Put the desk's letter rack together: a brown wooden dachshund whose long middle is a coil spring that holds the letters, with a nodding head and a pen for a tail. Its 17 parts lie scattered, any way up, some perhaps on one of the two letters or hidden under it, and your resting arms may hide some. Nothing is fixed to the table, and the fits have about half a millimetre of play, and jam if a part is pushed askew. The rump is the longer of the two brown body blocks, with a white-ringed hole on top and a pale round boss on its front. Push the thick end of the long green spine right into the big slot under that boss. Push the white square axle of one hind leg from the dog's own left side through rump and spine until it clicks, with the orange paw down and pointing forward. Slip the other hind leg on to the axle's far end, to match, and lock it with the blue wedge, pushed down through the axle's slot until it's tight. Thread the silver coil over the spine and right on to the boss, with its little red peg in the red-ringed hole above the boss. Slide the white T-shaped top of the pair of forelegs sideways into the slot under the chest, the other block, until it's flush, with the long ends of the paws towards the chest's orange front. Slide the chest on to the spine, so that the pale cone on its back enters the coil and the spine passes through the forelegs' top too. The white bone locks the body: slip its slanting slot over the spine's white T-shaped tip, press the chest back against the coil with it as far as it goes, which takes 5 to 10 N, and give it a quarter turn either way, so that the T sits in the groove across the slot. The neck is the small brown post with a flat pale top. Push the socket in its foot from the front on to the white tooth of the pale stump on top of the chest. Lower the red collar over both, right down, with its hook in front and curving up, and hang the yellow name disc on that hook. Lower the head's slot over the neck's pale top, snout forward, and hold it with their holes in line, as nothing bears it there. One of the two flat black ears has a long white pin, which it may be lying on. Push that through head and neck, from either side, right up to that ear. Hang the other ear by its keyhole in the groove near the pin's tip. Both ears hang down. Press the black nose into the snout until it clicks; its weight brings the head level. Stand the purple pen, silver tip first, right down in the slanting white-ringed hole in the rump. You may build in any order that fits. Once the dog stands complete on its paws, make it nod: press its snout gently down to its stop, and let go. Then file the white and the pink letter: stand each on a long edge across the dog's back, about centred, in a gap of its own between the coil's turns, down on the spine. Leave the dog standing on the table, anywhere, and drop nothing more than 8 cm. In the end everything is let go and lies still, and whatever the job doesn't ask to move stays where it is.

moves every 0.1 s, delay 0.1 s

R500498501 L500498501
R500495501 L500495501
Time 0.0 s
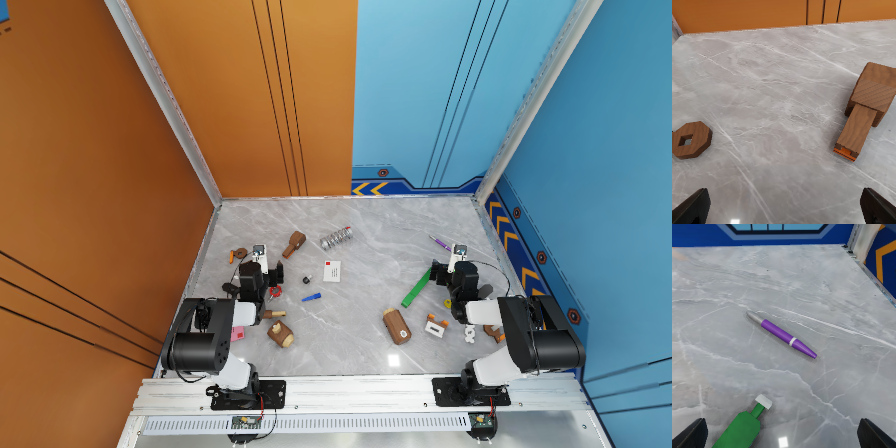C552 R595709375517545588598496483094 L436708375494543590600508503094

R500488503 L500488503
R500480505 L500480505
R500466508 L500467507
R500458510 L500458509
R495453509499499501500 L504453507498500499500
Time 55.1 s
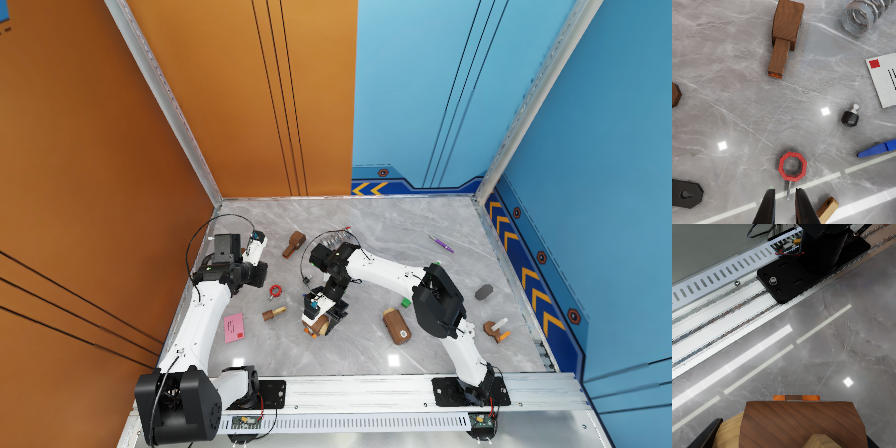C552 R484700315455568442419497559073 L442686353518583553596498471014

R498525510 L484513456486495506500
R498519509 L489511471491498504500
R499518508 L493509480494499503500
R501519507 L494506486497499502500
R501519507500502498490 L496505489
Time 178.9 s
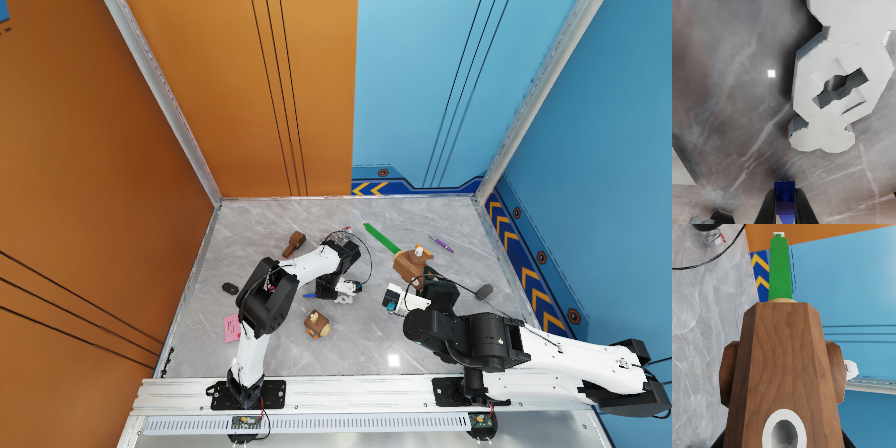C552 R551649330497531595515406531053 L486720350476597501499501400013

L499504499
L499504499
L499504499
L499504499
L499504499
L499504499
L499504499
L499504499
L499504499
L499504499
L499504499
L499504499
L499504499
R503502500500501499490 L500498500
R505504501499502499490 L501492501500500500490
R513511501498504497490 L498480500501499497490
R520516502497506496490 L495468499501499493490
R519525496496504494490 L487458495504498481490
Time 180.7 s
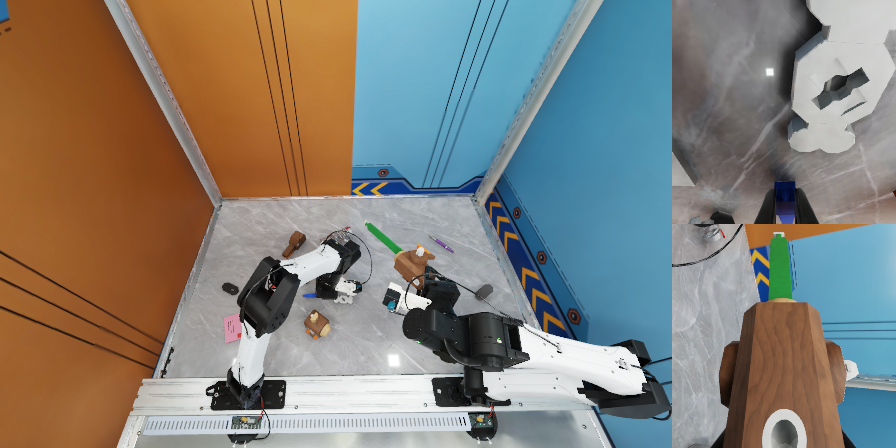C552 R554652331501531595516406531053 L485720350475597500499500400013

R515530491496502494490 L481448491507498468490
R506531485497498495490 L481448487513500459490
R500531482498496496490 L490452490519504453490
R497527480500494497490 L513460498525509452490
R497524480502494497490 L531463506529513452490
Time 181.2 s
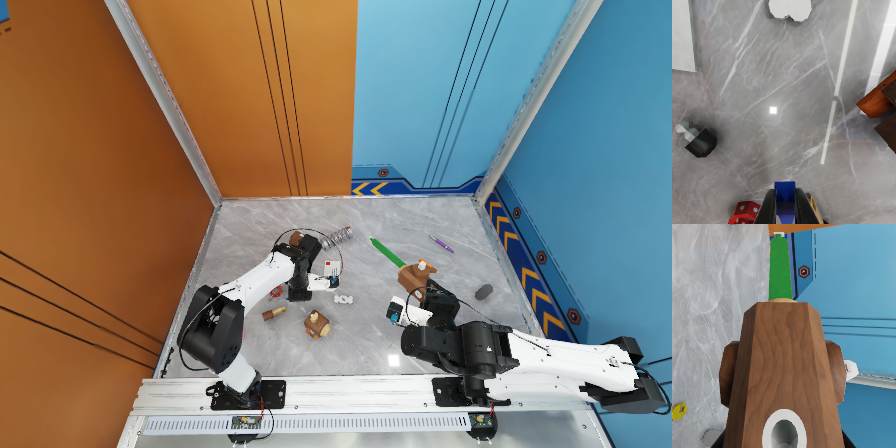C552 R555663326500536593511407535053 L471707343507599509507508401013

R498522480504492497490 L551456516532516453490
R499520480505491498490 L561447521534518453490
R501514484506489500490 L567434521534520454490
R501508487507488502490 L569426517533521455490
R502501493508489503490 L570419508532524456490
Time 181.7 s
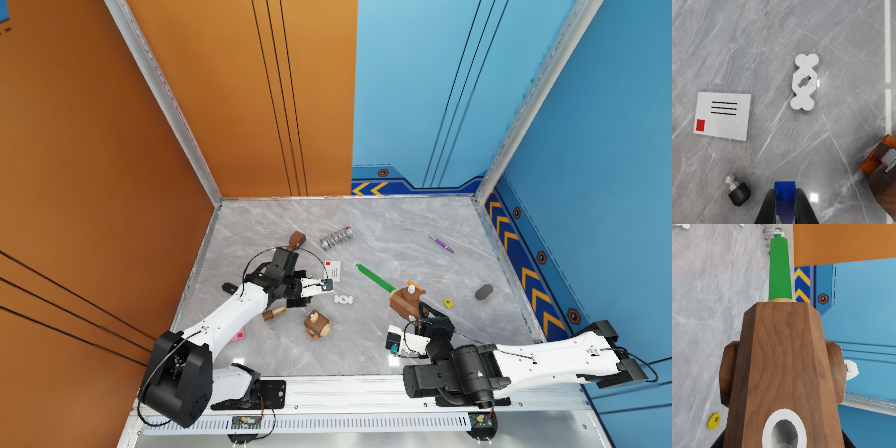C552 R552675316483538591507408539053 L485698346557576532504537407013

R499497496508490503490 L569414499530526457490
R498494499508493500490 L567411486527528459490
R498493500508495498490 L563409478526529460490
R499491501508497497490 L557411467524531462490
R500493502508498496490 L551416459522533464490
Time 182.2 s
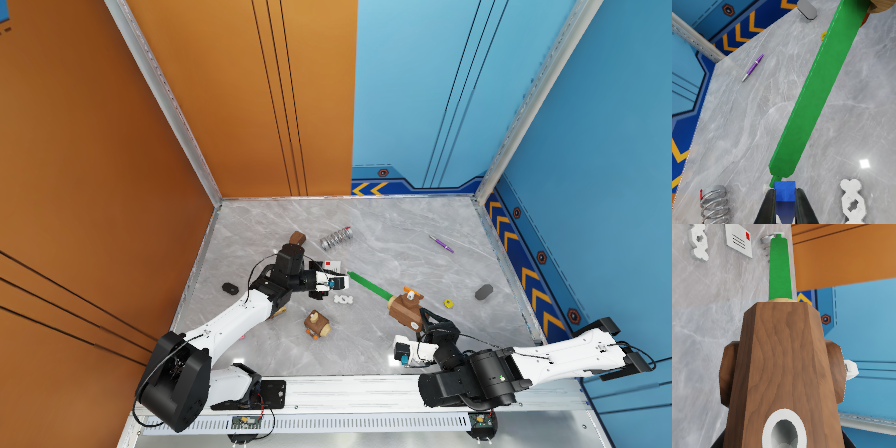C552 R551676314471535589510409540053 L508677344590537525498560420013

R502493502507499496490 L542421450521535466490
R501493502506500497490 L538422440521538467490
R501493502506500497490 L527428433522539469490
R502494502506500497490 L519434429522539471490
R502495502504500497490 L509446425523539474490
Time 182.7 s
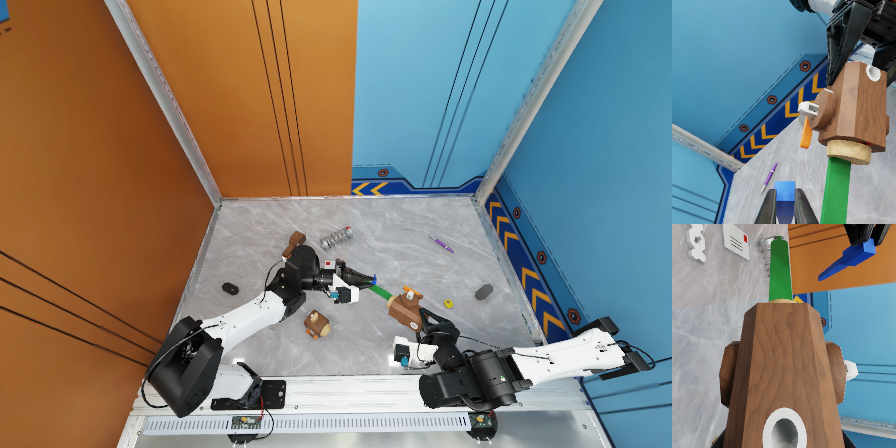C552 R551675315470533590509407537053 L524661330600506494491573432012

R502497501503500498490 L502456422524539476490
R502499501 L497479440521530480490
L495500459517521485490
L498507480512512489490
L503501493510507491490
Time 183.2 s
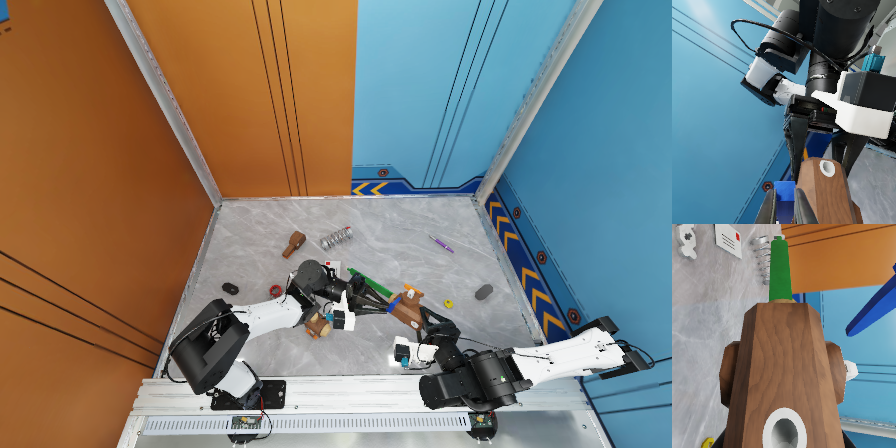C552 R551674315471530591508406534053 L529658312591492458485585450012

L503490496509505491490
L502486496507504493490
L500484494506503494490
R498500499 L499482494505502495490
R498500499 L499482494504502495490
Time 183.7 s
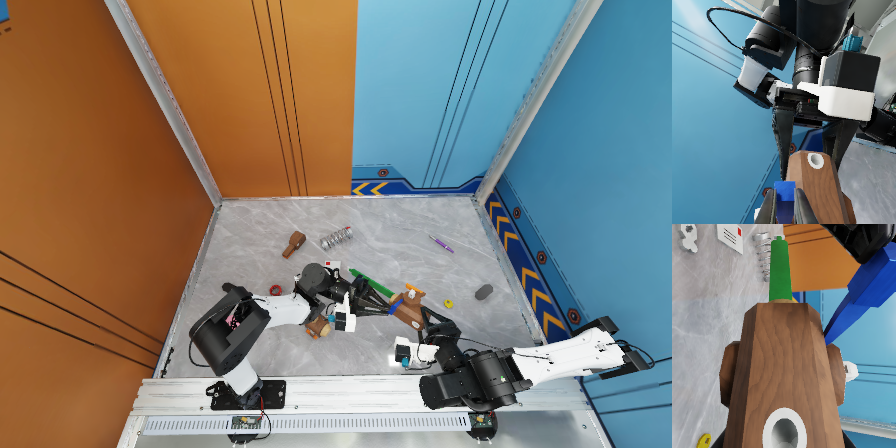C552 R552674315471530591505406533053 L530662313589491455486588454012

R498500499 L499482494504502495490
R498500499 L499482494504502495490
R498500499 L499482494504502495490
R498500499 L499484494504502495490
R498501499 L499486494504502496490
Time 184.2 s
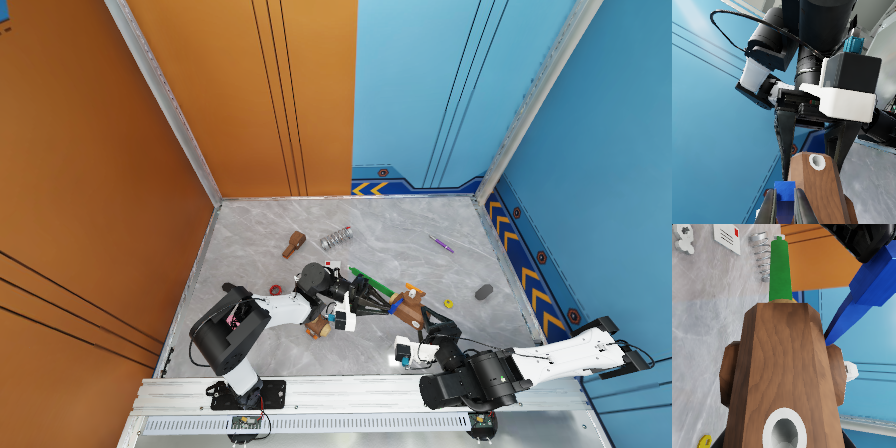C552 R552674315472529591507406532053 L531660313589490455487588454012

R498502499 L498489495504501497490
R498502499 L499491496503501497490
R498502499 L499493497502500498490
R499503499 L499498500
R501503500 L498503503
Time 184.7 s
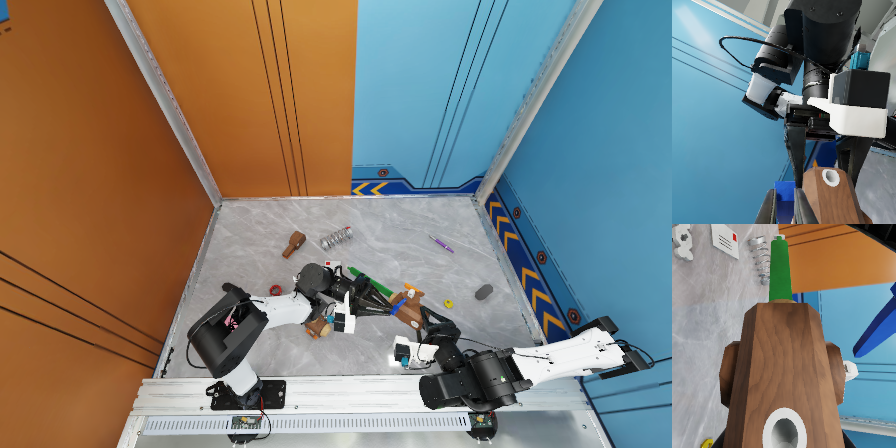C552 R551674315470529591509406533053 L531656310587488452490591459012

R502502500 L499505503
R502501500 L500505502
R502501501 L500506502
R502501501 L500505502
R502500501 L499504502
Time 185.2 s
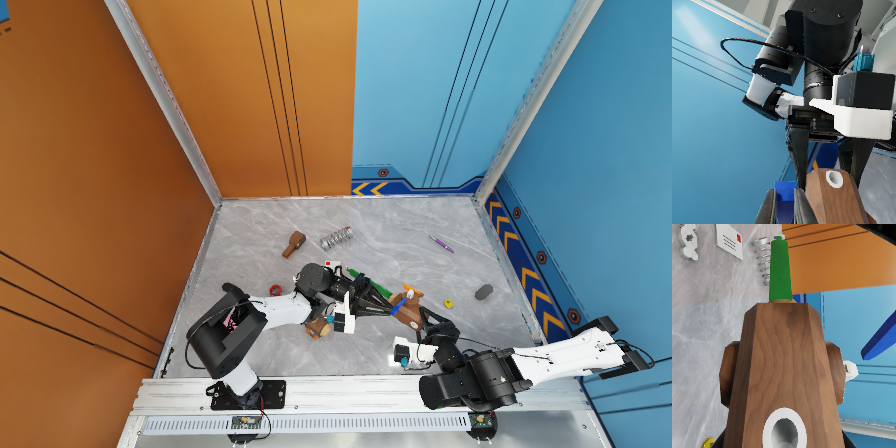C552 R551674315470530591507406534053 L531656310587488452489590458012

R502500501 L499504502
L499503501
hold
hold
hold
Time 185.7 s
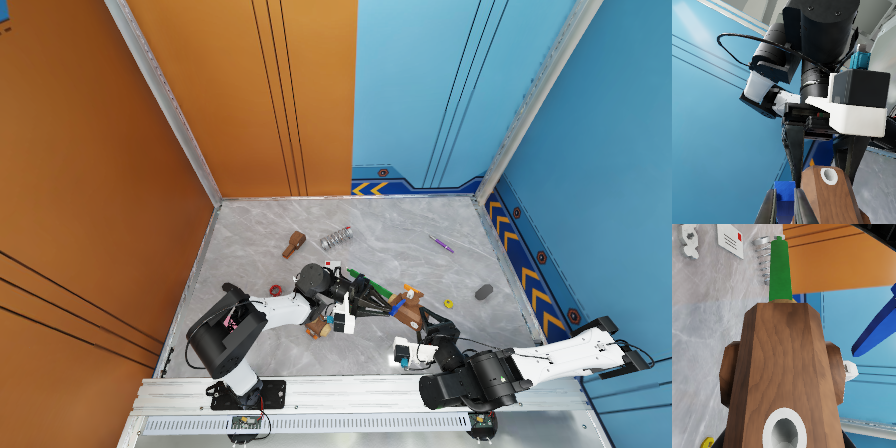C552 R551674315470531591507406534053 L530658310587489452488590457012

hold
L502500503500500500490
L503501505501501500490
L506504508
L509506510501502499490
L510507508
L508505506501503499490
L504500502502503499490
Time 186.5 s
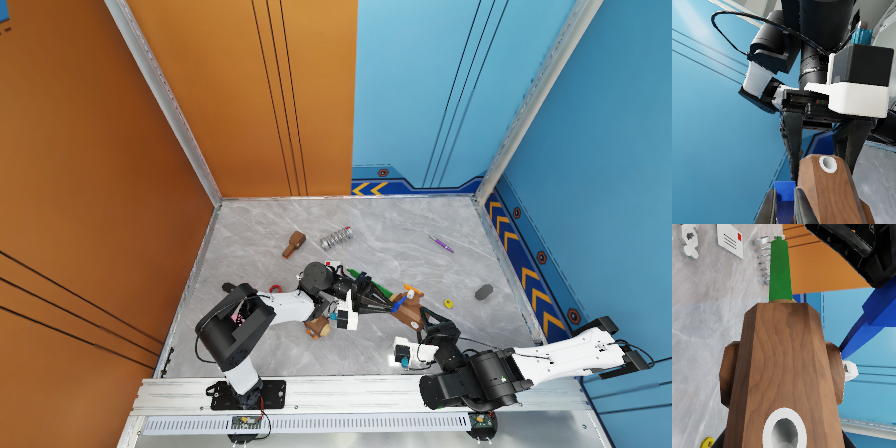C552 R551674315470531590506406534053 L532660313588489453488590457012

L503498501
L502499500
L502500500
L502500500
L502500500
hold
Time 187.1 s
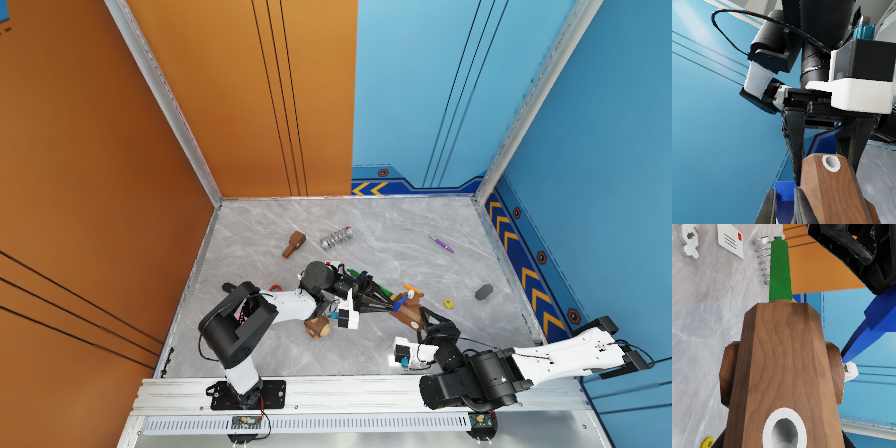C552 R551674315470531590506406534053 L533659314587489452489590459012

hold
hold
hold
hold
hold
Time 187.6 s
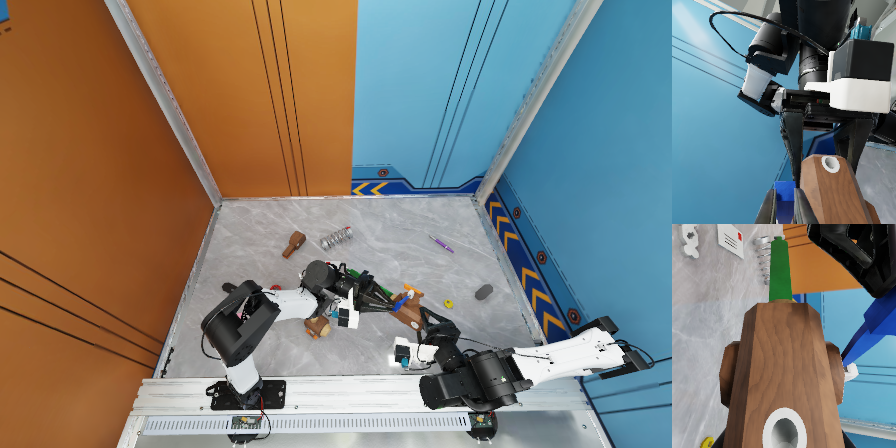C552 R551674315470531590506406534053 L533660314586489451488590459012

L501501500
L502501500
L502501500
L502501500
L502501500
L503501500
L503500500
L502500500
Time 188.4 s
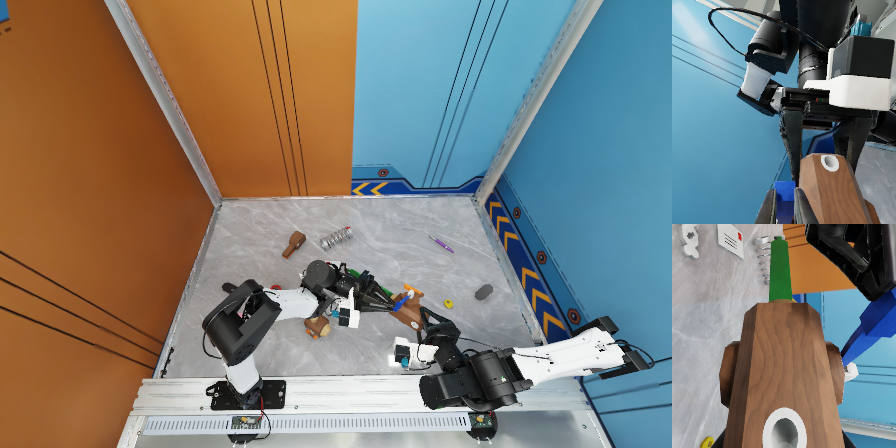C552 R551674315470531590506406534053 L533660314586489451488590459012

L502501501
L502501501
L502501502
L502501501
L502501501
L503501502
L504501503
L505502504
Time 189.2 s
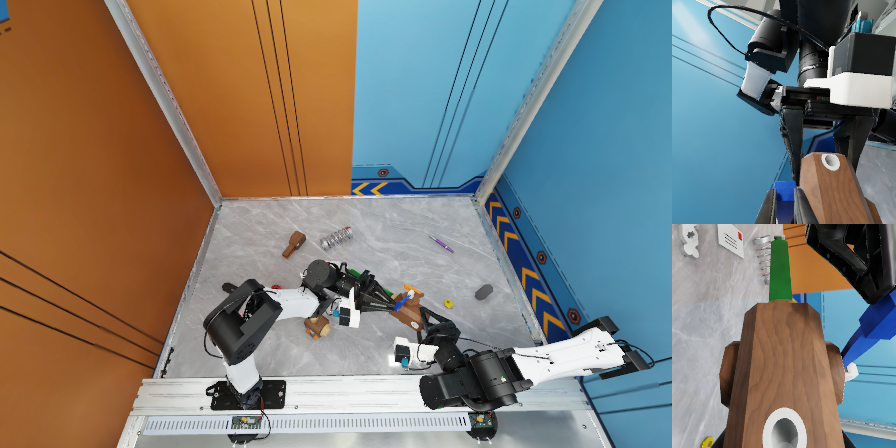C552 R552674315471531591506406534053 L534660314586489450488590459012

L507503506
L508504507
L507505507
L506504506
L504502504
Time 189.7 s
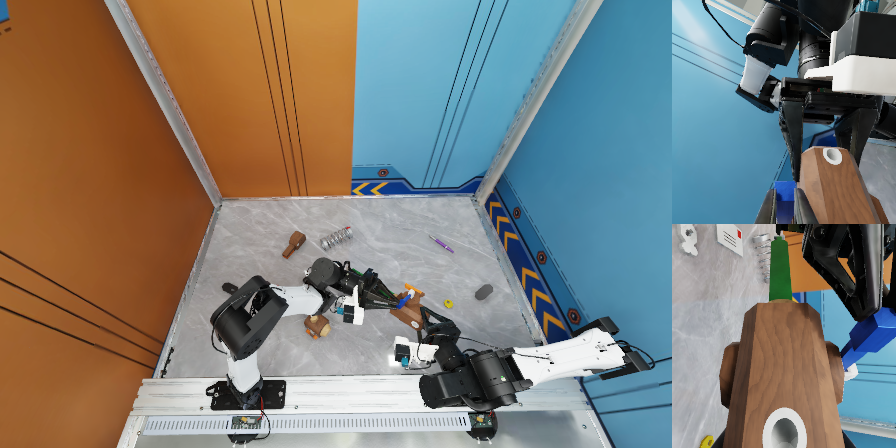C552 R552674315471531591507406534053 L536662316586489450487590459012

L503501503
L501501502
L501501502
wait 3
L501500501499499500514
L501500501499500500513
L500500501499500500511
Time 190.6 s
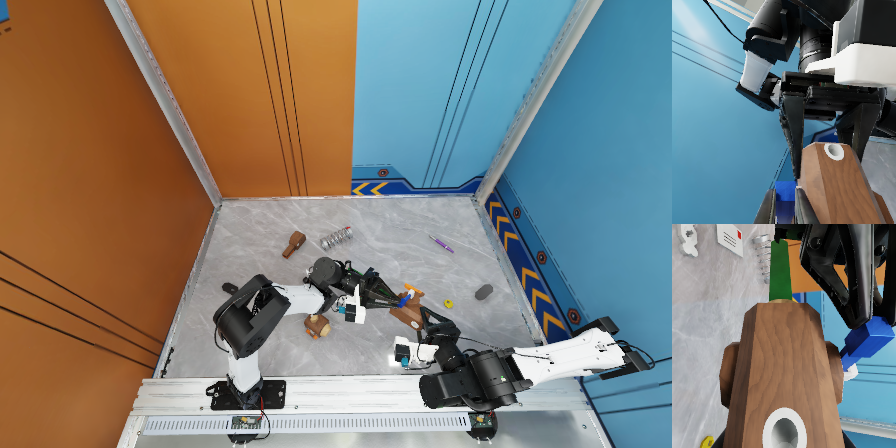C552 R552674315471531591507406534053 L537662317587489451488590458024

hold
L499498499
L499497498
L496497496
L493496493501501500500
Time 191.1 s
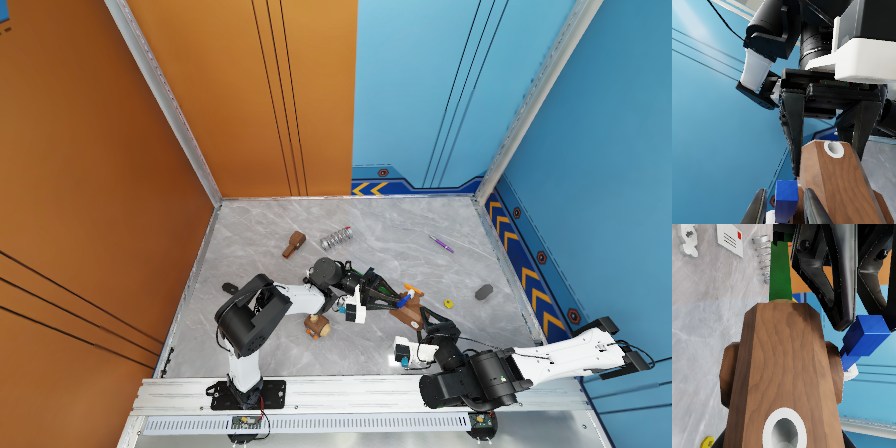C552 R552674315471531591507406534053 L537662317586489451488590458024

L491495491
L489494489
L491494487
L495495487
L497498490
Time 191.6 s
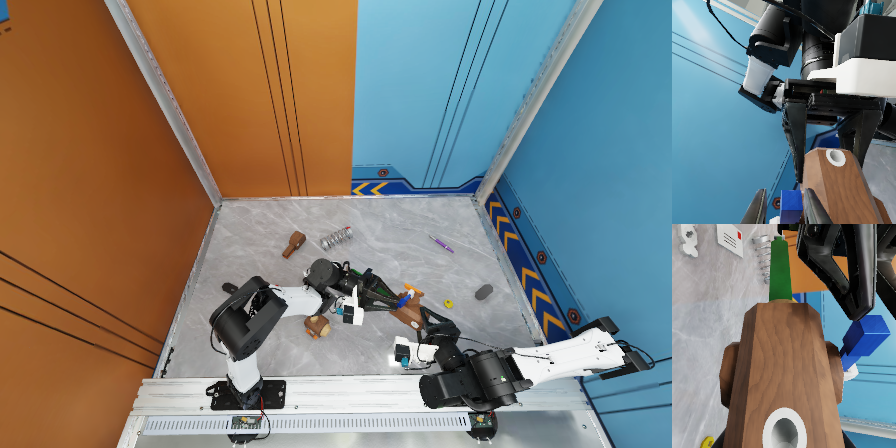C552 R552674315471531591507406534053 L536660316586488451489590459024

L497500492
L497502495
L497501496
L497501496
L497500496
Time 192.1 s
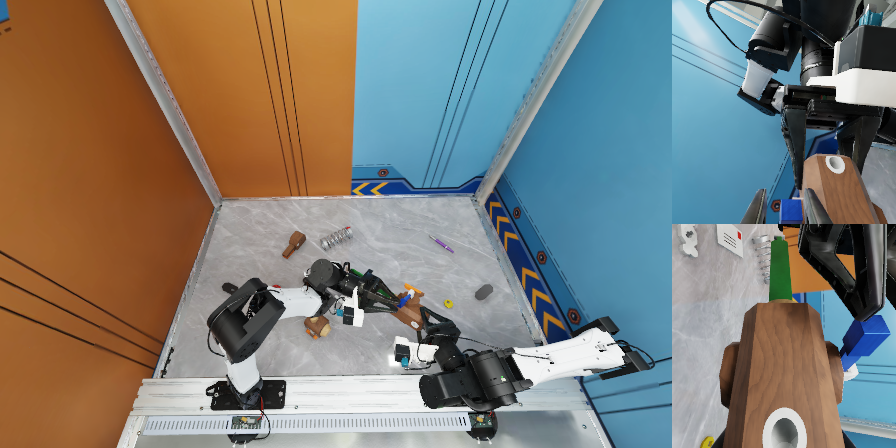C552 R552674315471531591507406534053 L536660314586489450488590459024

L497500496
L498499497
hold
hold
hold
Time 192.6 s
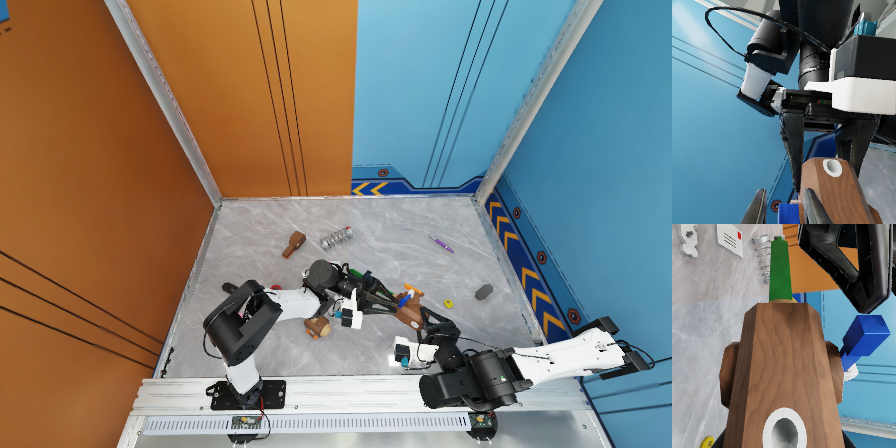C552 R552674315471531591507406534053 L535660313586489450488590459024

hold
hold
L500500500500500500476
L500500500500500500476
L500500500500500500492
hold
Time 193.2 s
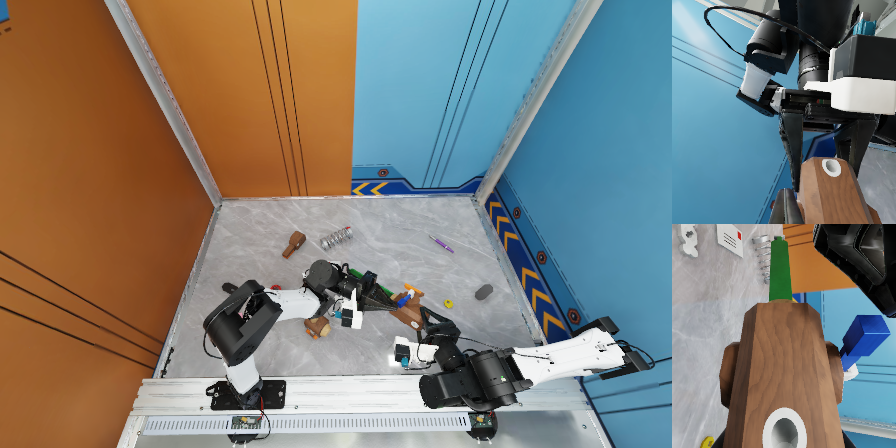C552 R552674315471531591507406534053 L535660313586489450488590459000

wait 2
R499500499 L501500503496500501500
R498499499 L501500505492499502500
R498499499 L502501506493499502500
R499498500 L503504506495499501500
R500497500500500502490 L505507506498497502500
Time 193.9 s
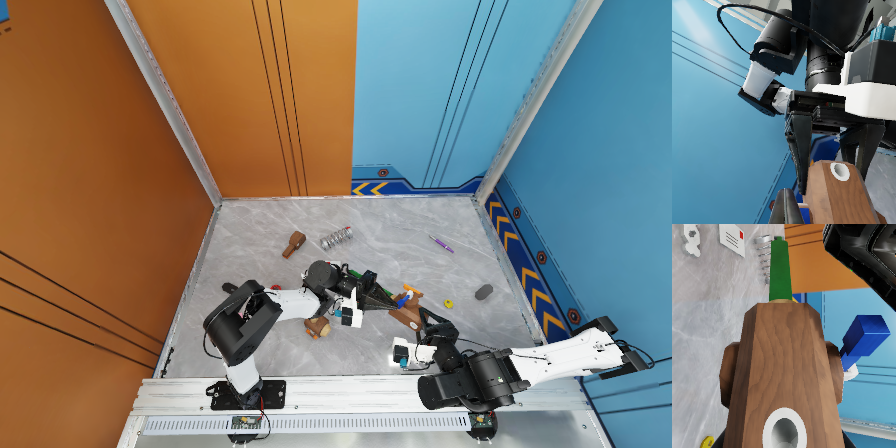C552 R551675315471531591505406534053 L535659314586488451488589456000

R500496500 L506508506500496503500
R500496500 L506507506500496505500
R500496500 L506504505501497507500
R500496500 L505502506501500507500
R499496499 L505503508500502506500
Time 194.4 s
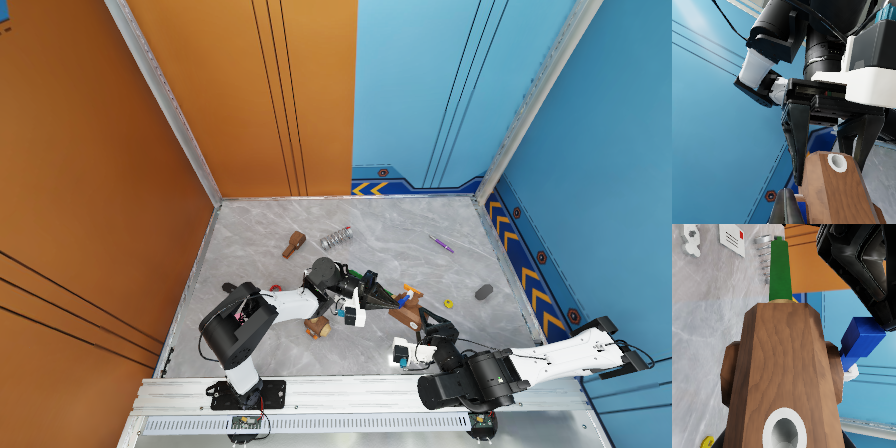C552 R551675315471531591506406534053 L536661315589492455484588455000

R499497499 L505504509499504503500
R499498500 L503505506499505500500
R498498500500500502490 L504508507498503498500
R497498500 L504509509497500497500
R496497499500499503490 L506510510495496499500
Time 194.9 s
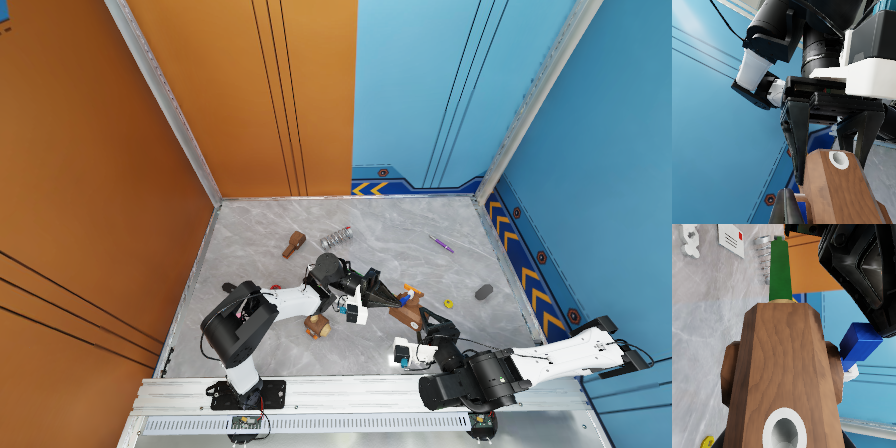C552 R551674315471531591506406534053 L537660315587491451485589457000

R494496499500499504490 L507510511493492500500
R494496499500499504490 L508511513491491503500
R493496498500499504490 L509512515490491505500
R492495498500499505490 L509512518489494507500
R491495498500499505490 L509513521489495508500
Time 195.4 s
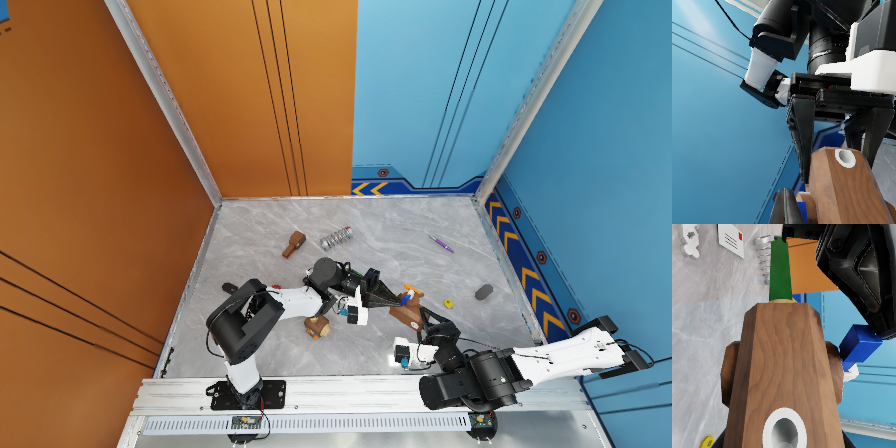C552 R551674315471531590506406534053 L538660316588488455489589457000

R491495498500499505490 L508514519491498508500
R491495498500499505490 L507514518494500507500
R491495497500498505490 L507515517496498507500
R491496497499498505490 L507516517498496506500
R491496497499498505490 L508517516497493507500
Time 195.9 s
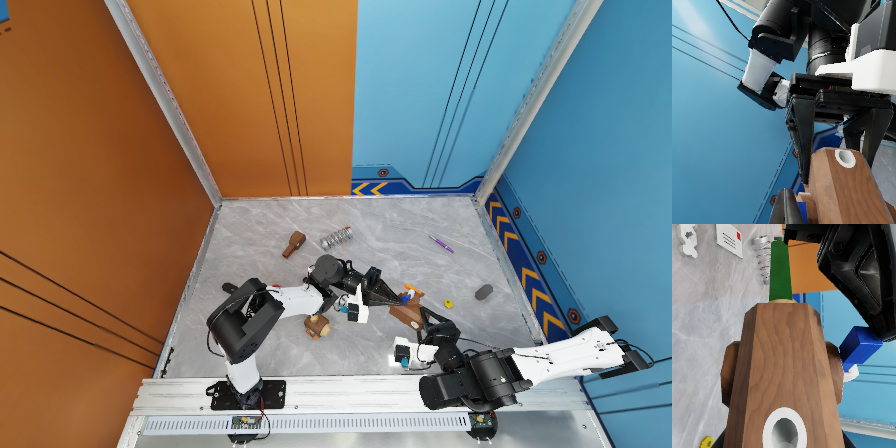C552 R551674315471530591506406533053 L538660316587490452487590458000

R491496497499498505490 L509517516495491508500
R491496498499499505490 L509516516491491508500
R492497498499499504490 L509517517488491507500
R493497498499499504490 L509517518488492506500
R494497498499499503490 L508517519489493505500
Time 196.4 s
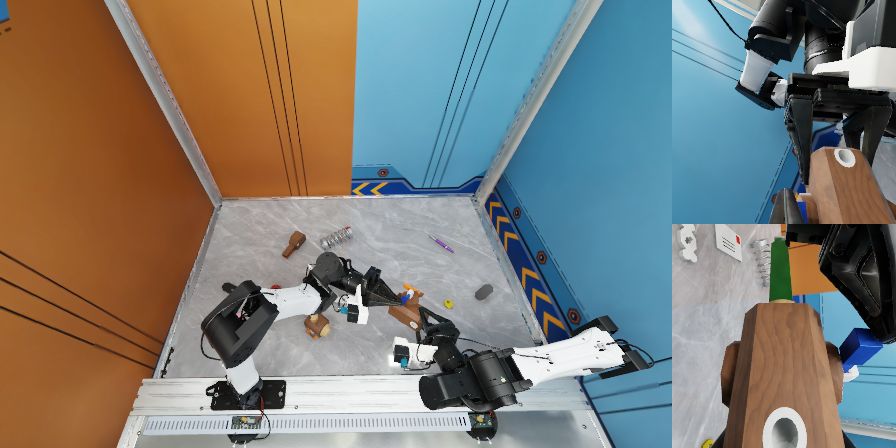C552 R551673315470530590508406534053 L538659316587492452486590459000

R498499499499500502490 L507515513492496504500
R502502500499500499490 L505514507494499503500
R503503501499501498490 L504513504495500503500
R505504501 L503512501496502503500
R505504501 L503512502496501504500
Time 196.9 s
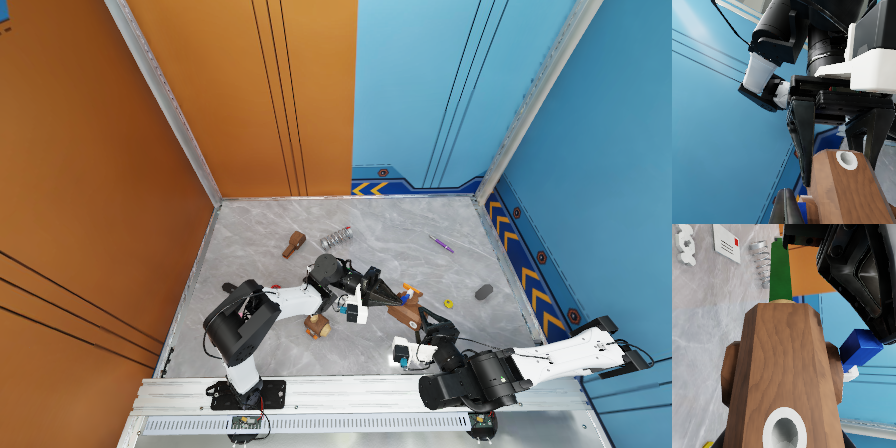C552 R550673315469529591509406534053 L538658316587490452487590459000

R505504501500501497490 L503513503496501504500
R506504501500501497490 L503513504496501504500
R506504501500501497490 L503513504496501504500
R506504501500501497490 L503513504496500504500
R506504502500501496490 L503513505495500505500
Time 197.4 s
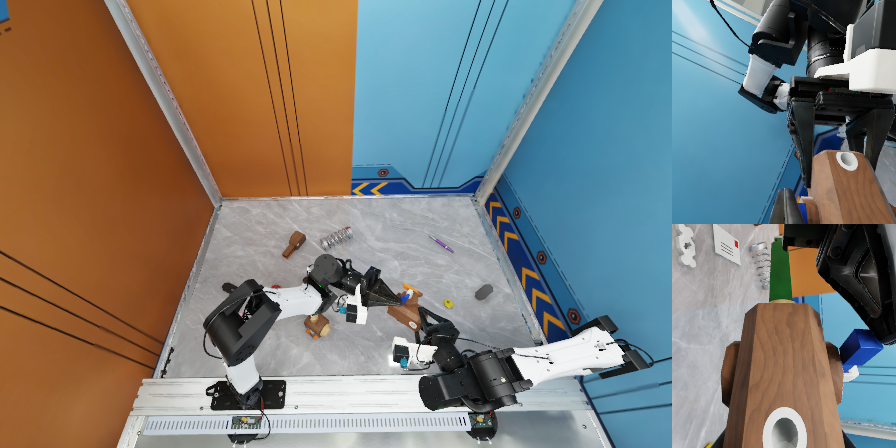C552 R550673314469529590509406534053 L537658316587490451488590459000

R506504502500501497490 L503513504495500505500
R505504501 L503511503496500504500
R504503501 L503509502496500504500
R502501501 L502507502497500503500
R501499502 L501504502497500503500
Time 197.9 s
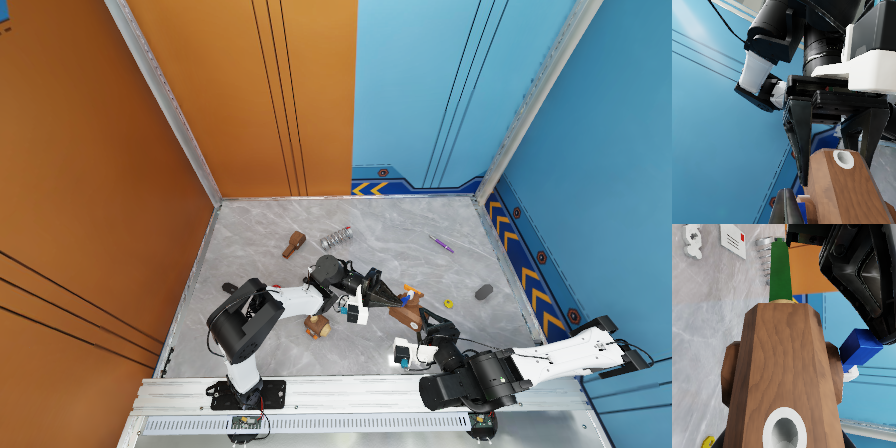C552 R551675314470532590506406535053 L538660316587490451486590458000

R501499502 L501504502498500502500
R501499502 L501503502
R500498501 L500503501
R499498501
R499497501
